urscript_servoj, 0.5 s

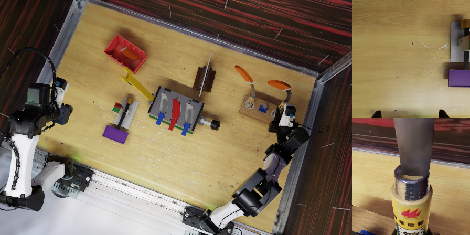R joints -26 116 65 23 -38 -17, 512 -432 110, 89 26 -38, 27 -96 -2, 22. L joints 10 62 76 -80 5 10, 215 332 263, 41 0 -91, 0 -100 0, 50. Camera 69 -144 1469, 20 7 -98, 33 -94 0
servoj([-0.4466, 2.0239, 1.1312, 0.4013, -0.6576, -0.2948]) # right
rq_move(194) # right
servoj([0.1730, 1.0771, 1.3288, -1.3984, 0.0797, 0.1750]) # left
rq_move(119) # left

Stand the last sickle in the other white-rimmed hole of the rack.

servoj([-0.4463, 2.0685, 1.0443, 0.5952, -0.6617, -0.2842]) # right
rq_move(255) # right
